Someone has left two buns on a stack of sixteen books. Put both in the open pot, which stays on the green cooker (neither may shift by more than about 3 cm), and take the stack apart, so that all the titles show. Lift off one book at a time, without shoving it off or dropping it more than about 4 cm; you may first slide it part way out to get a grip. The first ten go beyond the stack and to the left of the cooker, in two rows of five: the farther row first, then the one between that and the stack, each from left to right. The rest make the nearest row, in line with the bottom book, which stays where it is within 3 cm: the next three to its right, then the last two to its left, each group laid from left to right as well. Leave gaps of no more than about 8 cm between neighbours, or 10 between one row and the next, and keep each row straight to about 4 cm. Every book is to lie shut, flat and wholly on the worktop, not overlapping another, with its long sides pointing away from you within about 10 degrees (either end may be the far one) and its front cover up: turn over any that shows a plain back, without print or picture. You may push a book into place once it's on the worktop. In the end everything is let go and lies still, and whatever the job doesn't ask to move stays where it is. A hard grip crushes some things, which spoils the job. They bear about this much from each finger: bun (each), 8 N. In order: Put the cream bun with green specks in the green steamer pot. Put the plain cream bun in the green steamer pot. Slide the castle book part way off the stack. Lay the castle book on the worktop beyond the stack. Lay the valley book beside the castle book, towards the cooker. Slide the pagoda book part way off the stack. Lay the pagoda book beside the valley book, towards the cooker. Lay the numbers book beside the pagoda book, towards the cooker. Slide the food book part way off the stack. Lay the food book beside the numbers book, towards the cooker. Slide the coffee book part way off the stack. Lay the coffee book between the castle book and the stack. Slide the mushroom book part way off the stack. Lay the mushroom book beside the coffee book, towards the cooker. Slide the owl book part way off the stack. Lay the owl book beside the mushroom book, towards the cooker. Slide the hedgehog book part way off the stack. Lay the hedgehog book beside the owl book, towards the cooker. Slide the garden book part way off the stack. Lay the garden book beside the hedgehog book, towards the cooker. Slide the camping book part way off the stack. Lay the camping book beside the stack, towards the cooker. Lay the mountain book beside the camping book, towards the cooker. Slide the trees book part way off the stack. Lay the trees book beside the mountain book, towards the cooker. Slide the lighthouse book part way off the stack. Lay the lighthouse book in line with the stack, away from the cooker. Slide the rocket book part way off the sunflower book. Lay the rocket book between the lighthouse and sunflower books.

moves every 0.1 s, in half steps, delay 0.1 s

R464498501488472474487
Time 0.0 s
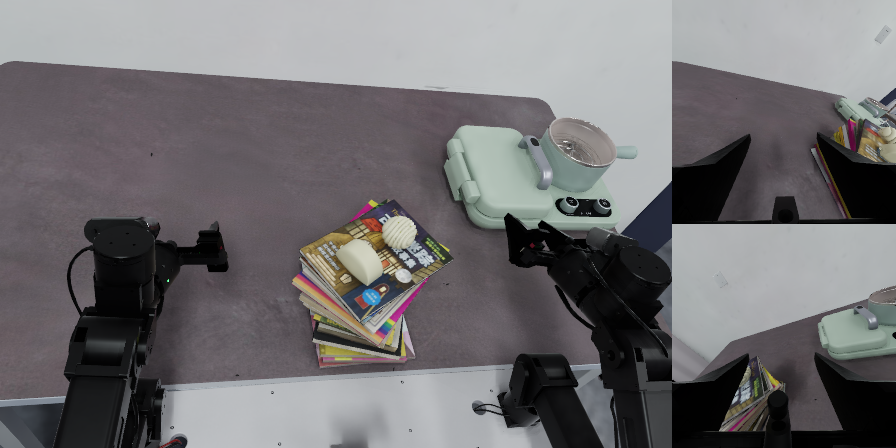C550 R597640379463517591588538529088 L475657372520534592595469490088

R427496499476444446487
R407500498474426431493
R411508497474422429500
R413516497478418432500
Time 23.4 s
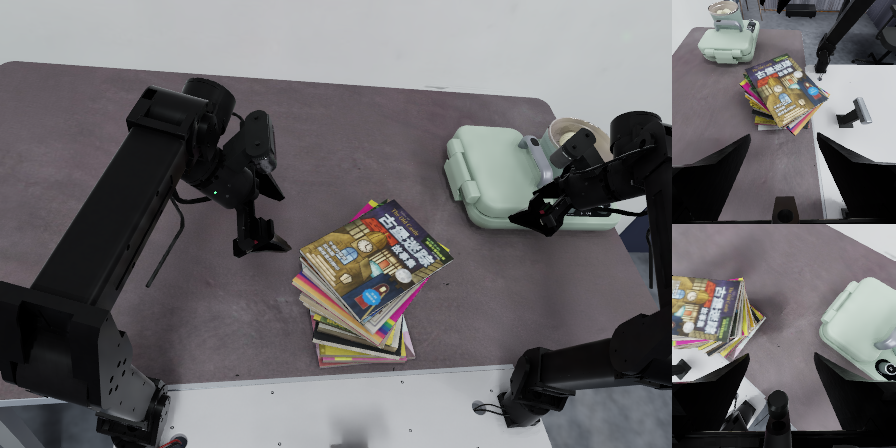C550 R600646389456584533563503578087 L509646367568572509514499401088

R409486367517442521500
R426488386513450520500
R441488404511458520500
R466492444506476513500
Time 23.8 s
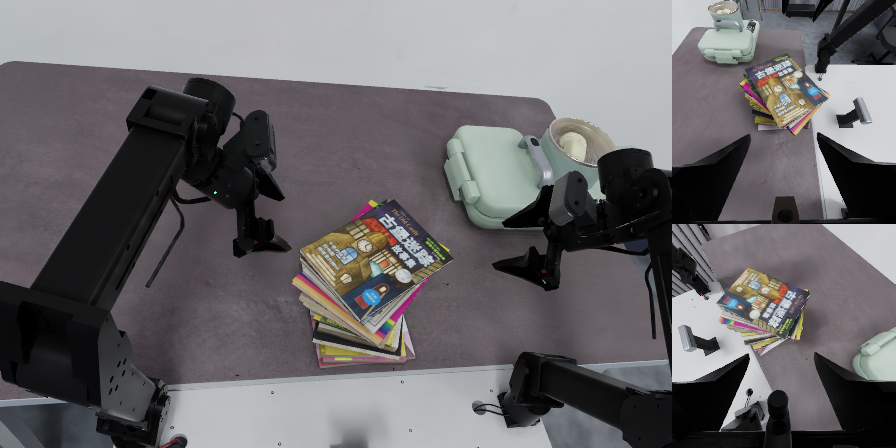C550 R586644367438575523533498594087 L509646367568572509514499401088

R484494473503490509500
R494498489
R495496491
R495496491
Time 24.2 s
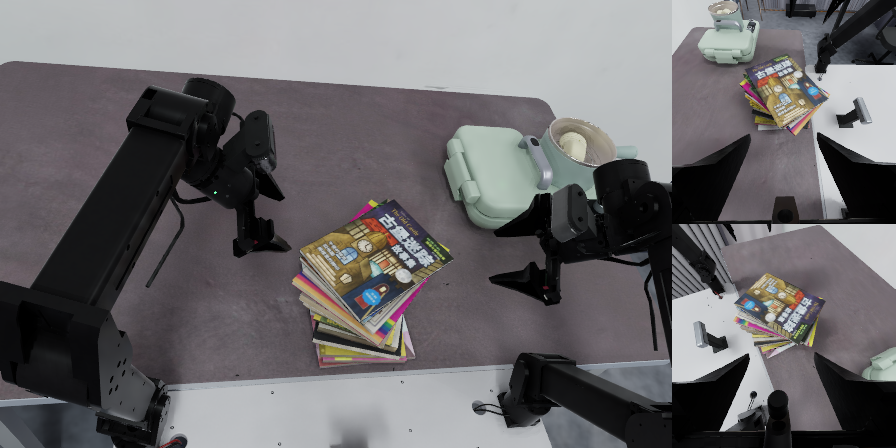C550 R583644362434573520527497596087 L509646367568572509514499401088

R495496491
R497498493
R499500496
hold
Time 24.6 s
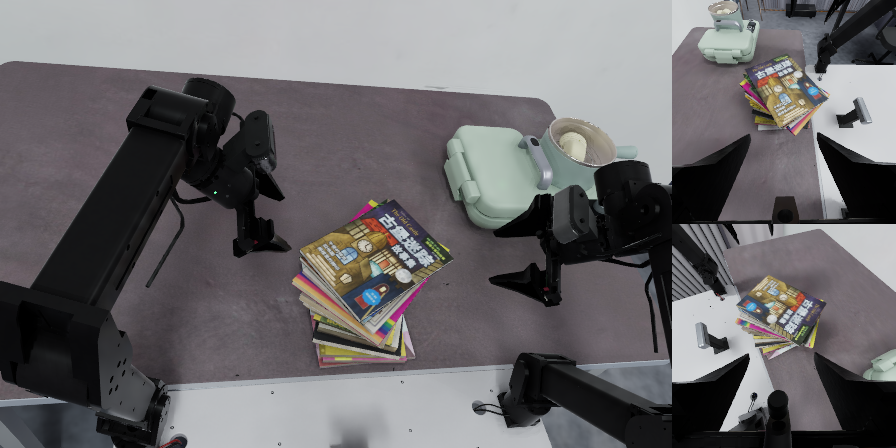C550 R583643362433572520526497596087 L509646367568572509514499401088

hold
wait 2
R490506497502508502500
R483512493503514507500
R480516499505520507500
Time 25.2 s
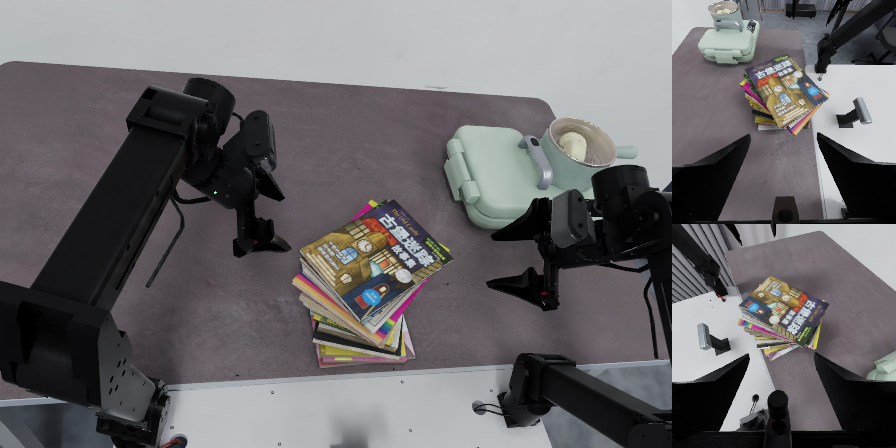C550 R582644360432571520526498596087 L509646367568572509514499401088

R481516503505524507500
R481514505507526507500
R481512507507528509500
R480512511506530511500
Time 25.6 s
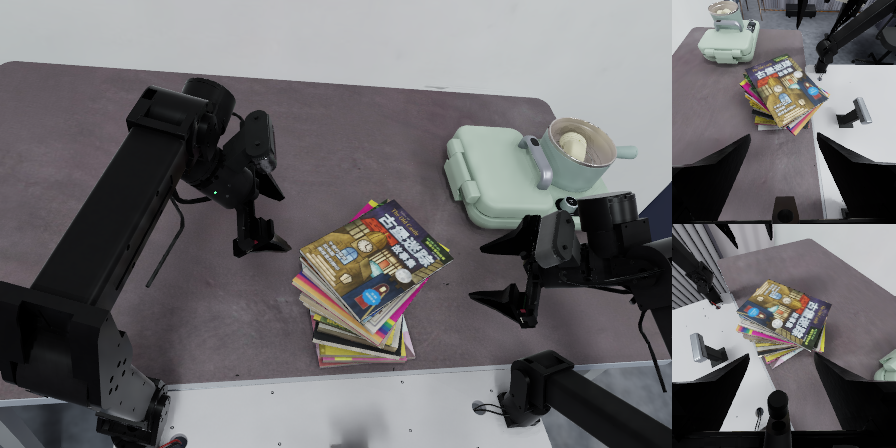C550 R577648357431567528534496594087 L509646367568572509514499401088

R480510511508530511500
R480506513508532511500
R480504513508532513500
R482504513508534515500
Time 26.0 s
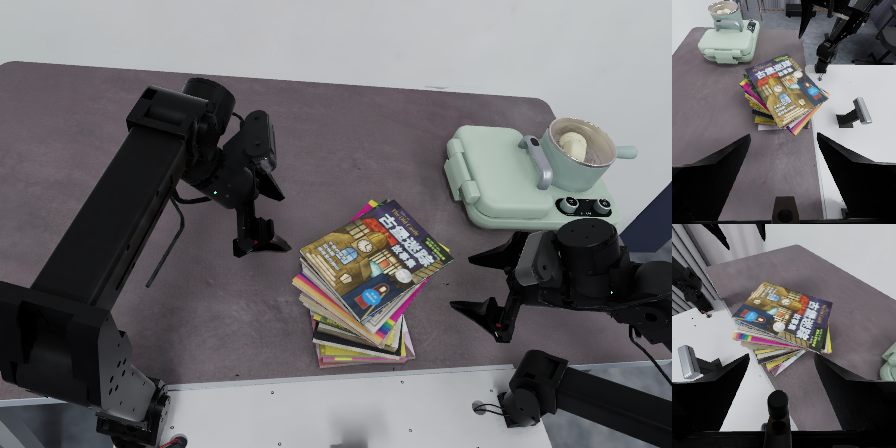C550 R572652355432563538545495589087 L509646367568572509514499401088

R482504513508534515500
R472508510511540520500
R461516504515546524500
R457518504514550528500
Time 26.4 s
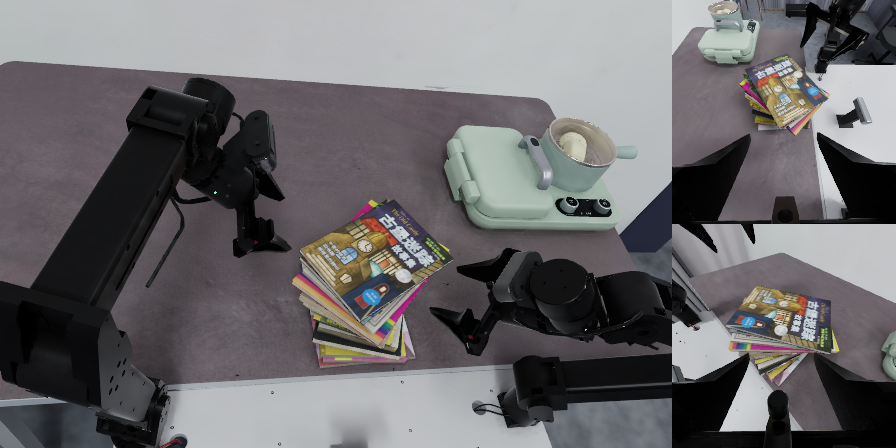C550 R567657354436557551558493581087 L509646367568572509514499401088

R459514504514552530500
R472510510508536526500
R485512516505520519500
R489500521504510513500
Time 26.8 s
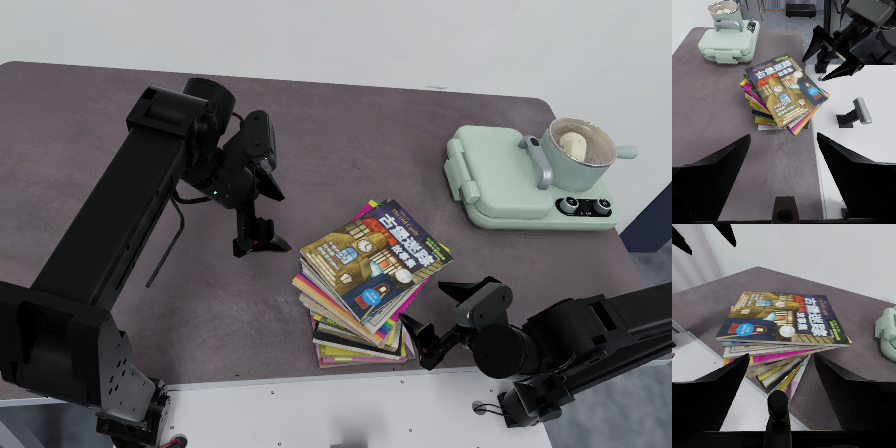C550 R560664353444548568575495566087 L509646367568572509514499401088

R485490522505506509500
R476486527503510507500
R467488530503516505500
R468488528504518503500 L499512510479490495500
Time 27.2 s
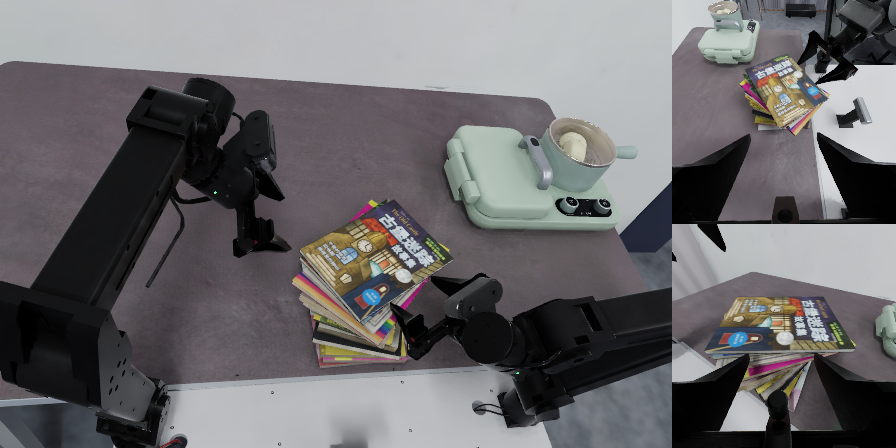C550 R557664357447546571579497561087 L509646367568572509514499401088

R472488524503520505500 L497524520457480490500
R476490523503522505500 L496538530428466481476
R478492523503524505500 L495540534413458475476
R478494523503524505500 L492544537403454473486
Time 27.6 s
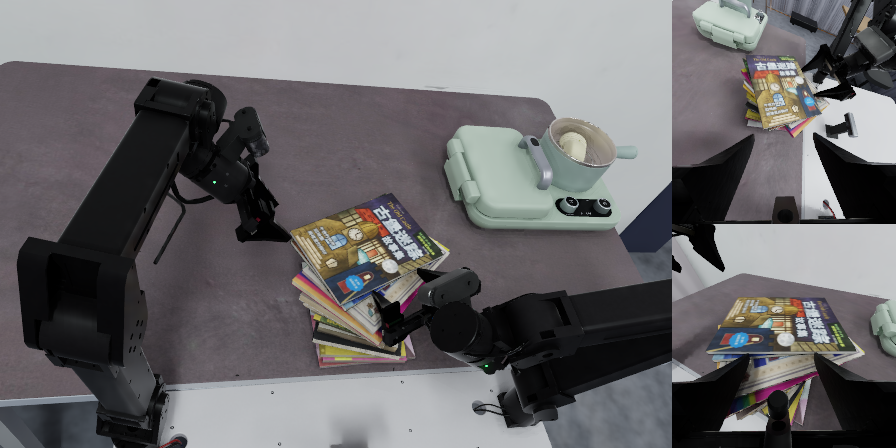C550 R552664360453546575584497554087 L508650371572569500525474406078

R480498525504524503500 L490540539403454473500
R492498515504518503500 L498538542403456471500
R504496503504510503500 L507534546401458469500
R511498496506506501500 L522524544415468471500
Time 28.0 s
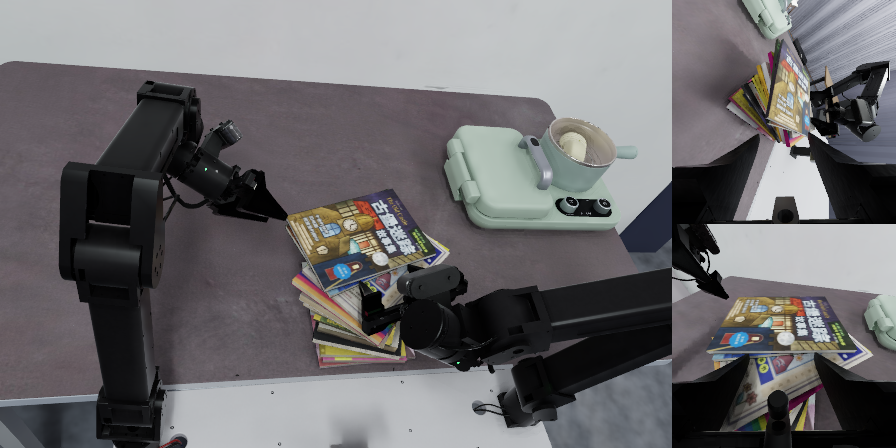C550 R547665363461546580589498545087 L507660381587547485537418457065

R509498495506506503500 L531516539429476473500
R506496501506506503500 L523504522460488484500
R503494505506504503500 L511500506483496493500
R503492505506504501500 L502496498
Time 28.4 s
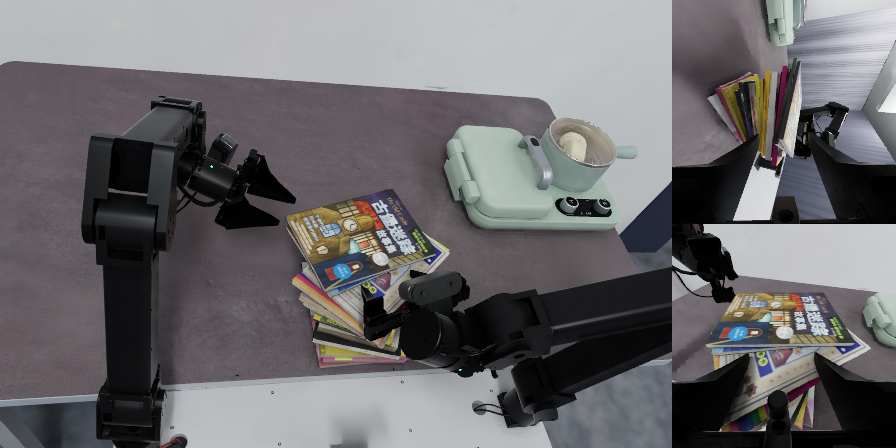C550 R548665362462546580590498544087 L510663388595528483527404495065

R501492504506504501500
R501492504506504501500 L501500496
R501492504506504501500
R501494504
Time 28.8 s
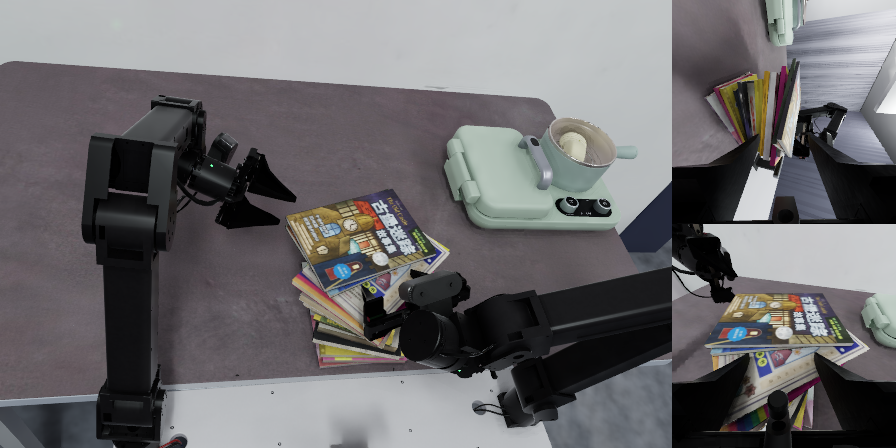C550 R549665362463545581590497543087 L510663388595527483527404496065

R502494502
R500496502
hold
hold
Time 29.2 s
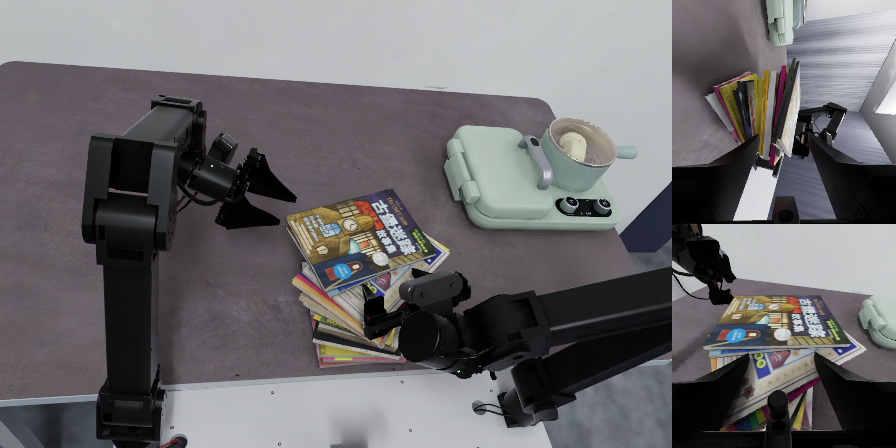C550 R549665362464544582591496542087 L510663388595527483527404496065

hold
R500502500
R500504500
R500508500
R500512500
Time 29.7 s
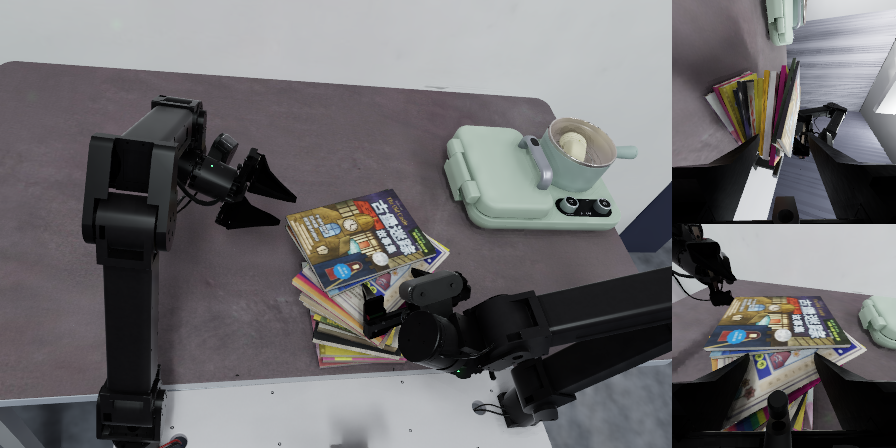C550 R549665362463544582591497542087 L510663388595527483527404496065

R500508500
R502506500
R502506500
R502504500
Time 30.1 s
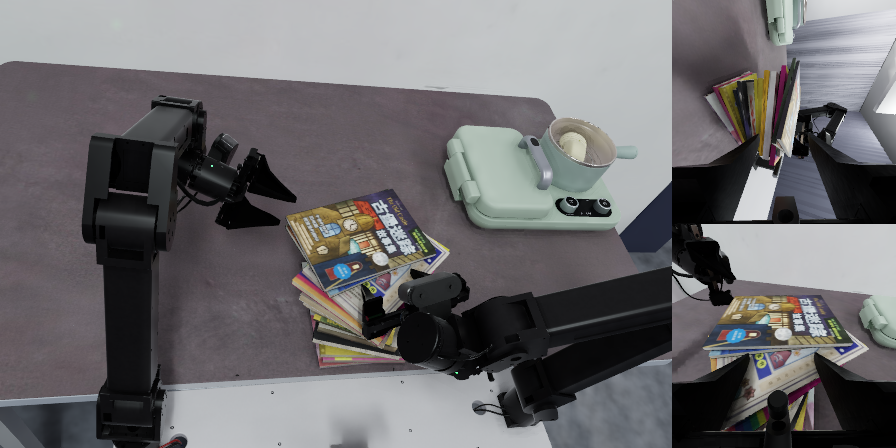C550 R548665362463543582591497542087 L510663388595527483527404496065

R502504500
R502506500
R502506500
R502504500
R502504500
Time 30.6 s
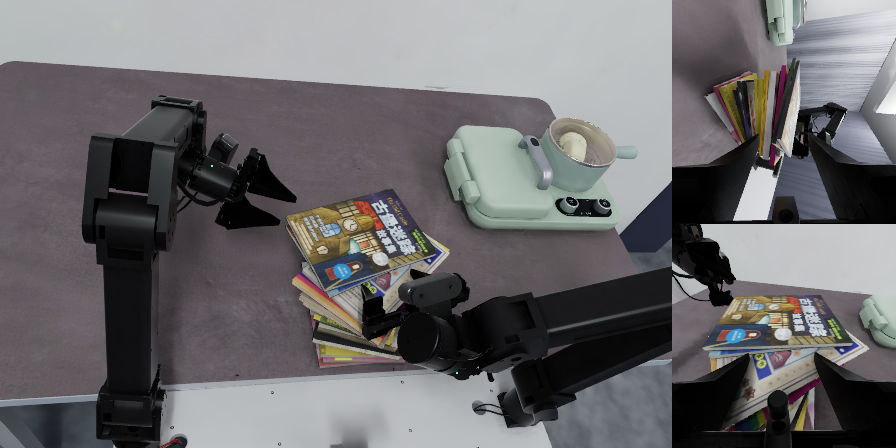C550 R548665362463543582591498542087 L510663388595527483527404496065

R502504498
R500504498
R500504498
R500504498
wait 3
R501488492
R504474488
R510446499492482485500
R512420516486468470500
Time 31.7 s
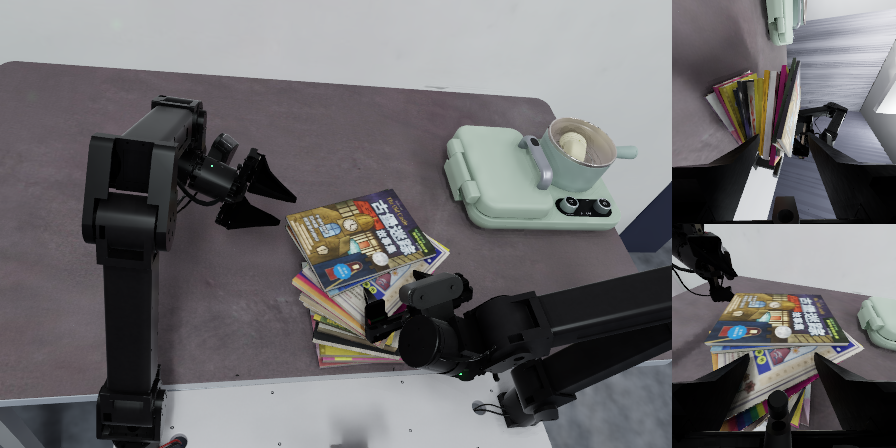C550 R549664361463547580589493545087 L510663388595527483527404496065

R516426529486456459500
R520454531487450450500
R519476533487446452500
R517484537488444456500
